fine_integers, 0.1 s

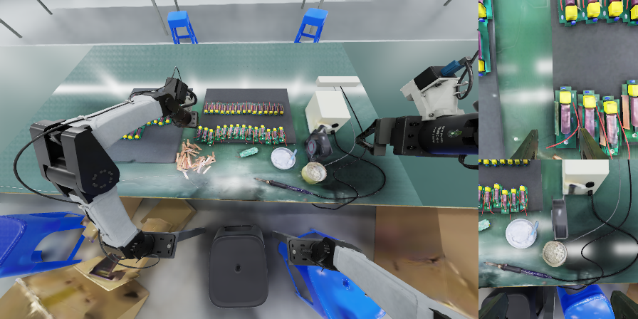R 271 -356 323, 48 -2 -88, -1 -100 1, 92. L 508 207 81, 41 -2 -91, -6 -100 0, 39. Camera 94 -43 591, 41 4 -91, 3 -100 -3
27096,-35559,32317,30284,-150,7709,9220,50775,20665,8108,30567,-895,6609,3852

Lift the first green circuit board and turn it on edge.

27098,-35560,32321,30282,-149,7712,9220,52279,20114,6975,30811,-910,5594,3101
